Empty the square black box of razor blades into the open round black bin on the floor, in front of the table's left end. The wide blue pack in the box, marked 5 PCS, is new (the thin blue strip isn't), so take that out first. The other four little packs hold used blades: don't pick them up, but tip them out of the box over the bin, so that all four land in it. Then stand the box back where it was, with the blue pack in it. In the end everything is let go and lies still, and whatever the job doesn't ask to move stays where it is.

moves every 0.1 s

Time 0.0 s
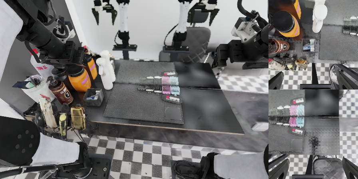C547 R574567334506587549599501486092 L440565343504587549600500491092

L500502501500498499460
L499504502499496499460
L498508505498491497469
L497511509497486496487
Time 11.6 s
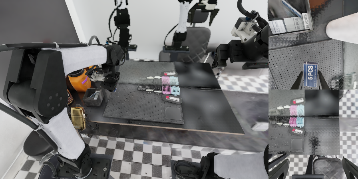C547 R574567334506587549599501486092 L466617359482595523529482594023

L521546481488507504490
L512551480486505506490
L506550479485504507490
L500543481486502506490
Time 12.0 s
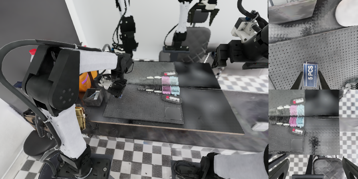C547 R574567334506587549599501486092 L472628356479597516535492593023

L496537483488500506490
L495530485490500504490
L496525486492500504490
L496521487493500503490
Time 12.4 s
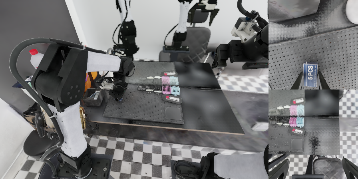C547 R574567334506587549599501486092 L472632356477597511535497594023

L496519487494500503490
L496518488494500503514
L496518488494500503513
L496518488494500503509
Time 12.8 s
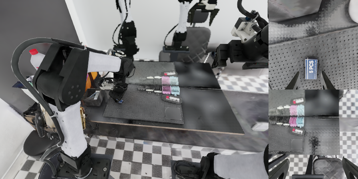C547 R574567334506587549599501486092 L471633354476597509535500594035

L497515489495500502500
L498509494
L499506496
L499502497499500500500
L500498498500500499500
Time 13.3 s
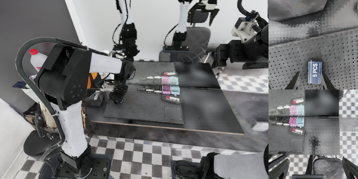C547 R574567334506587549599501486092 L471635353475597508535502594035

L498492500503499501540
L496485501505499502540
L490483503507497508534
L484481506509496514517
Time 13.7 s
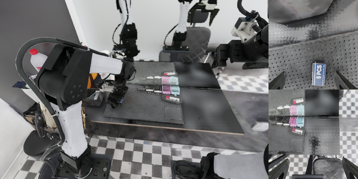C547 R574567334506587549599501486092 L470635353470595508534502594087

L479481507510495519508
L476482508510495523500
L476485510510495525500
L477488512510496525500
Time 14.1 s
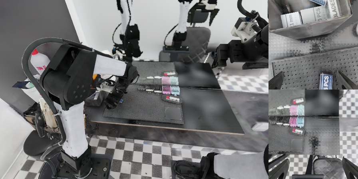C547 R574567334506587549599501486092 L464633351451587510530506595090

L485487515510497517500
L488484517511499516500
L491482517511500516500
L492484516510501516500
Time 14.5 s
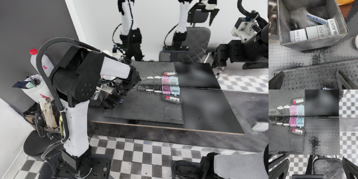C547 R574567334506587549599501486092 L458633352434574513528508596090

L493484517510501515500
L494483518510501515500
L495483518510502514500
L497484517510502512500
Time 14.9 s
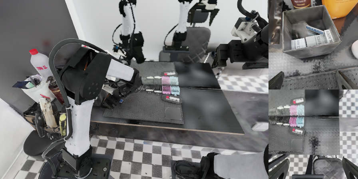C547 R574567334506587549599501486092 L456633353424563517528508596090

L497484516509502510500
L500486514508501506500
L502488513507501503500
L504489512505501501500
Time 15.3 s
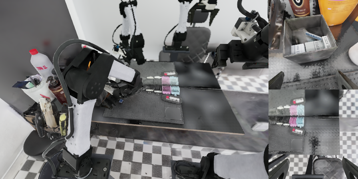C547 R574567334506587549599501486092 L454631354419555520528507596090

L504490511504501500500
L504490510504501500500
L504491510504501500500
L503492508
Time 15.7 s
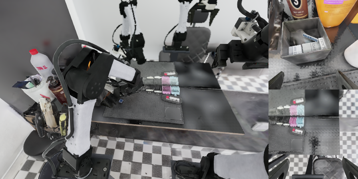C547 R574567334506587549599501486092 L454630356419555522529505596090

L502495505
L501497502
hold
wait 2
L495499500500498500500
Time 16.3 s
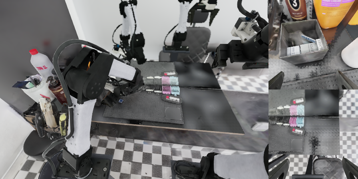C547 R574567334506587549599501486092 L455629357419554523529504596090

L490499501500496500500
L480500502500492500500
L471501502500489499500
L466502502501488499500
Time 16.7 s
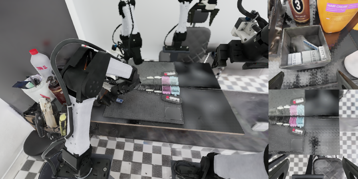C547 R574567334506587549599501486092 L449628357418554517522503597090

L467503501501488499500
L471503501501490499500
L473504501502490499500
L479503501502492499500
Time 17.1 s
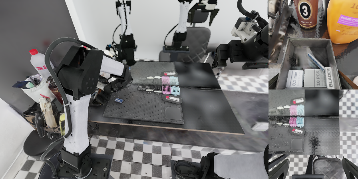C547 R574567334506587549599501486092 L440629358416554509512502599090

L484503500501494499500
L490503500501496499500
L494503501
L496503501501498499477
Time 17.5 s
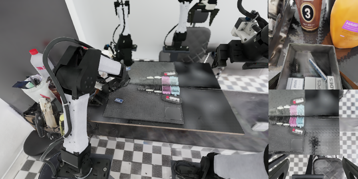C547 R574567334506587549599501486092 L438629358416554506509502600086

L496503501501499499477
L496503500501498499486
L496503500500498499486
L496503500500498499486
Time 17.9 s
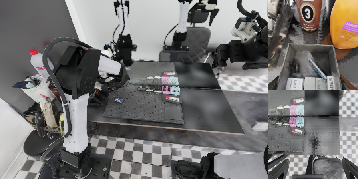C547 R574567334506587549599501486092 L437629358416554506508502600082

L497499499
L499495498
L501487498
L501479498
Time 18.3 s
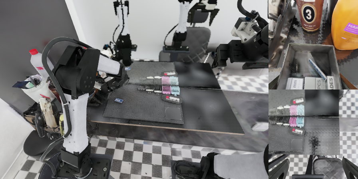C547 R574567334506587549599501486092 L437628357416555504507503600082

L501469499
L501461501504501499490
L501459502506501499490
L501462503506501500490
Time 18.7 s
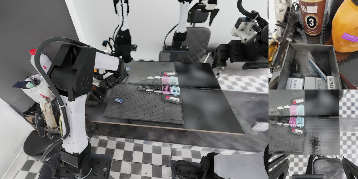C547 R574567334506587549599501486092 L437621356417555503507505600082

L500472503505501500490
L500481502504501500490
L500484501504501500490
L500484502504501500490
L500484502504501500490
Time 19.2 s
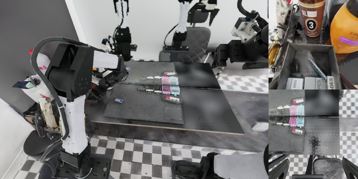C547 R574567334506587549599501486092 L437619357417555503507504600082

L500484501504501500490
L500486502503501501490
L500491502
L500496502
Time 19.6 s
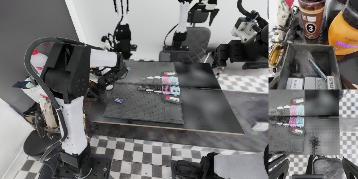C547 R574567334506587549599501486092 L437616357417556505507501600082

hold
hold
hold
hold
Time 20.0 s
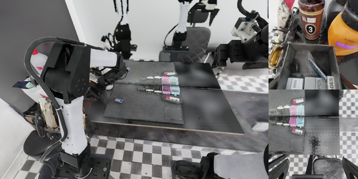C547 R574567334506587549599501486092 L437615357417555505507501600082

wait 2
L500496499500501500490
L500490497500502500490
L498476492500505499490
L496464488500508499490
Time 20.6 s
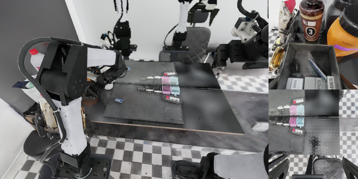C547 R574567334506587549599501486092 L436610356417556508509499600082

L488459478499508500490
L481463470496507502490
L474477465493503503490
L470487466493499502490
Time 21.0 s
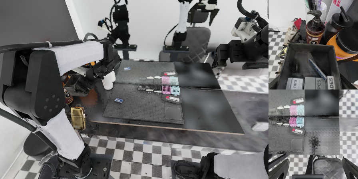C547 R574567334506587549599501486092 L433596350418556515514494599082

L468494467492496502490
L468496467493495502490
L469496467493495502490
L469496467493495502490
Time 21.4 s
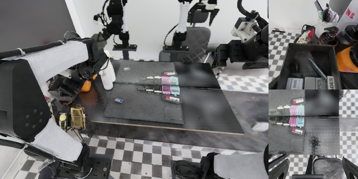C547 R574567334506587549599501486092 L421590339417556508506495600082

L468498468493493501490
L466501467493492501490
L468504469492491501490
L467508471493490501490
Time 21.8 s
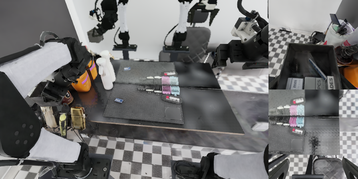C547 R574567334506587549599501486092 L410587330417556497494495600082

L466512473493488500490
L467513474493488500490
L467514474493487499490
L466515473493486499490
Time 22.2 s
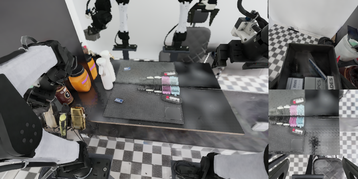C547 R574567334506587549599501486092 L398588322419555483476495597082

L468516474493486499490
L468517474493487498490
L467519475494486497490
L469521476493487496490
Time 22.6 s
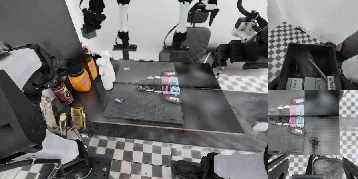C547 R574567334506587549599501486092 L386589314423555469458493591082

L470527479495489494490
L469532482499491492490
L477532485498494491490
L481540488501498487490
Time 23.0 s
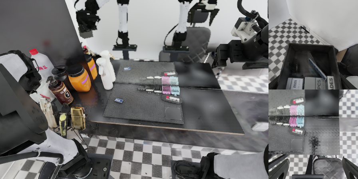C547 R574567334506587549599501486092 L375592309427557462446488583082

L481548493507500485490
L487544494506501485490
L489548496508503483490
L485552500512504484490
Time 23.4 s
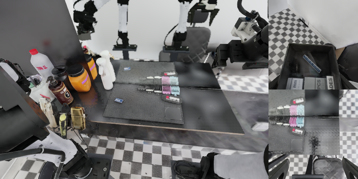C547 R574567334506587549599501486092 L367600307432566468442479579082

L489548499510504485490
L491552500511505483490
L487553502515505483490
L490548502513504485490
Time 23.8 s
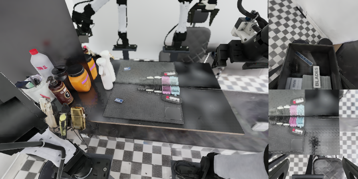C547 R574567334506587549599501486092 L359608304438575477439472574082

L492551503514505484490
L489553505517505484490
L492547504515505486490
L493550505517505485490
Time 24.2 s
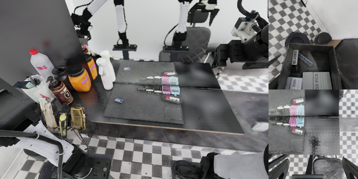C547 R574567334506587549599501486092 L353617303444582488436466569082

L490549508520505485490
L493545507517505486490
L491544508519505487490
L483539512523505490490
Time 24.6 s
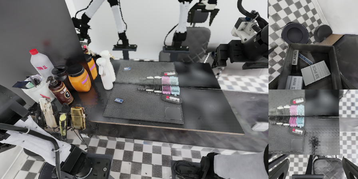C547 R574567334506587549599501486092 L348629301453588501431463562082

L485533511520504491490
L485534512522504490490
L479532515525504491490
L480526514522504493490
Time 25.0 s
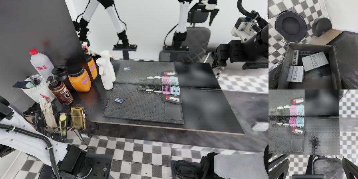C547 R574567334506587549599501486092 L341639299460591514426460554082

L483529513523504492490
L481531514526504492490
L482526514523503494490
L486529513525503492490
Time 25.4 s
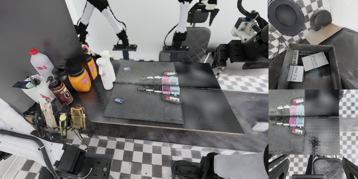C547 R574567334506587549599501486092 L335647298466590528422457546082

L487530516528503492490
L488533516532501491490
L495535515534500489490
L501532518535500488490
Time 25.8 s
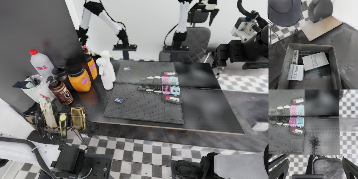C547 R574567334506587549599501486092 L330657298472586543418455535082

L501528520536501489490
L502526520536500490490
L503525519536500490490
L505525518537500489490
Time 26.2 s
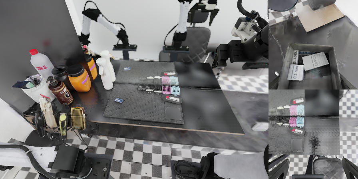C547 R574567334506587549599501486092 L327669299478573565412457519082

L506524518537499489490
L506522517538499489490
L507521516538499489490
L508510514531500492490
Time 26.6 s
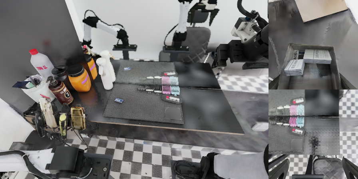C547 R574567334506587549599501486092 L326680300482557580408462506082

L509507512530500492490
L507504511529500493490
L507507510529499494490
L513506508524500493490
